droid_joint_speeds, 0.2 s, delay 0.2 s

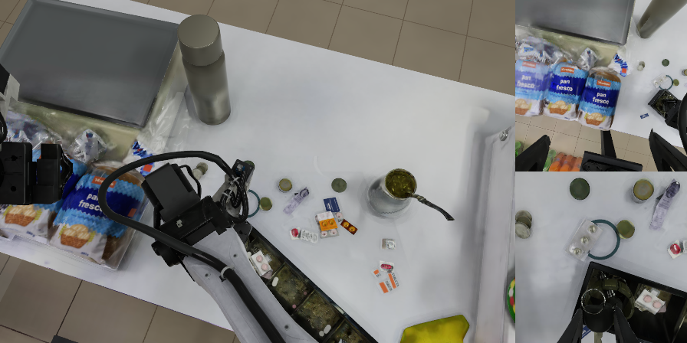R joints 52 118 91 -53 18 58, 306 101 79, 34 -4 -94, -14 -99 -1, 27. L joints 28 79 98 -85 7 12, 254 322 309, 42 9 -90, 25 -97 2, 92. Camera 153 -4 782, 35 11 -93, 30 -96 0

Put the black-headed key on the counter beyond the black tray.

[-0.24, 0.18, 0.22, 0.13, 0.05, -0.32, 0.75, 0.00, 0.00, 0.00, 0.00, 0.00, 0.00, 0.00]
